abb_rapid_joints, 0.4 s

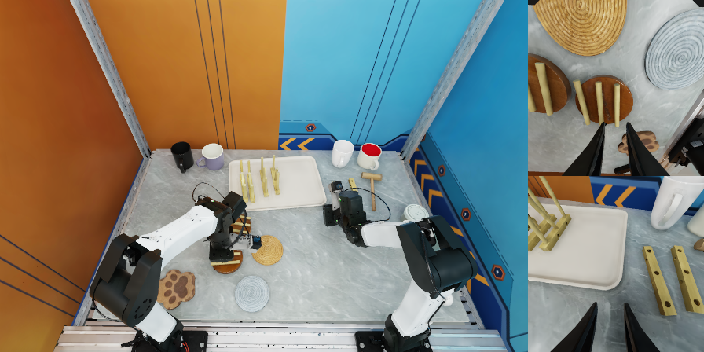R joints 16 102 43 22 3 3, 427 -187 46, 77 17 -61, 21 -98 -1, 34. L joints -29 91 61 -61 0 56, 230 172 70, 0 0 -100, -100 -7 0, 28. Camera -129 51 874, 65 0 -76, 0 -100 0
T_ROB_R: MoveAbsJ [16.3,102.3,42.6,21.9,2.9,2.8], vmax, fine, tool0;
T_ROB_R: g_MoveTo 33.5;
T_ROB_L: MoveAbsJ [-29.4,90.7,61.2,-60.6,0.5,56.3], vmax, fine, tool0;
T_ROB_L: g_MoveTo 28.3;

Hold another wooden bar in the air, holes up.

T_ROB_R: MoveAbsJ [4.4,101.0,38.1,29.7,-9.8,-6.4], vmax, fine, tool0;
T_ROB_R: g_MoveTo 33.6;
